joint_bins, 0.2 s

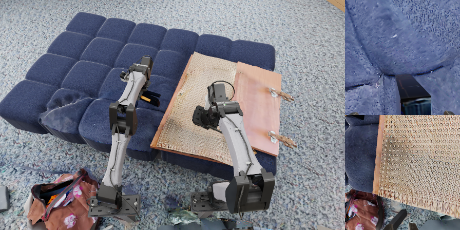R joints 4 72 68 -62 -15 25, 282 -142 213, 37 30 -88, -23 -89 -40, 15. L joints -13 155 152 -73 -19 -71, 564 135 65, 30 27 -92, 84 -53 12, 79. Camera -156 -9 963, 53 -4 -85, -4 -100 1

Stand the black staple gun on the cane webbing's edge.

128 128 128 128 128 128 42 128 127 127 128 128 128 222
